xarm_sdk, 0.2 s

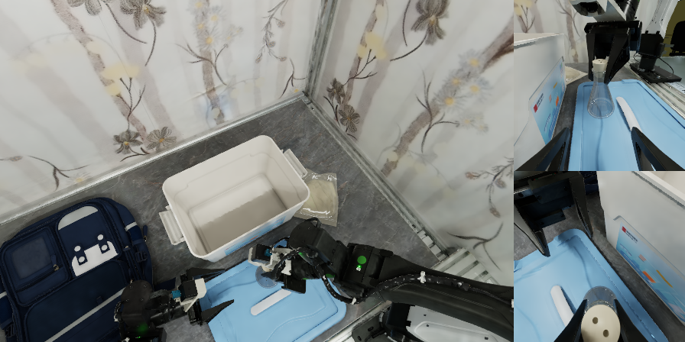R 244 -94 110, 40 58 -71, 81 -58 -1, 29. L 261 16 89, -15 -98 -10, -99 15 2, 70. Camera 145 -9 787, 44 -24 -87, -48 -88 0
right.set_servo_cartesian([244.3, -94.1, 109.9, -179.0, -44.8, 53.5])
right.set_gripper_position(259)
left.set_servo_cartesian([260.5, 15.6, 89.2, 168.2, -84.0, -86.7])
left.set_gripper_position(619)

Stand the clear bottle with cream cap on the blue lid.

right.set_servo_cartesian([244.2, -87.8, 108.6, -178.6, -47.0, 54.2])
right.set_gripper_position(210)
left.set_gripper_position(621)
